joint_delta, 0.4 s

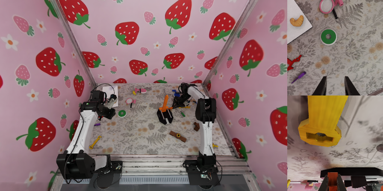R joints 4 139 117 -73 -30 79, 440 -198 34, -11 49 -86, -97 -22 0, 13. L joints 2 73 71 -64 14 25, 287 275 203, 40 -22 -89, -45 -89 2, 29. Camera -118 62 886, 63 0 -78, -1 -100 -1

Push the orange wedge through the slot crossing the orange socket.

R523495491510493520487 L500500500500500500501
